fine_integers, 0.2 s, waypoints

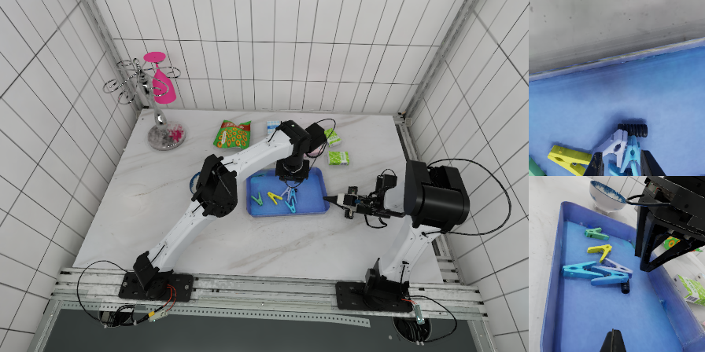R 285 -193 52, 26 95 -18, 88 -15 46, 0. L 348 -76 59, 11 -2 -99, -10 -100 1, 28. Camera -176 -15 833, 57 3 -82, 5 -100 -1
28478,-19293,5175,-13097,-16262,-15966,0,34762,-7644,5936,31138,-1528,1738,2759

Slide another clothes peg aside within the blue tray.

28451,-19458,4122,-13659,-16456,-15539,0,34744,-7593,6202,31086,-1727,1779,2812
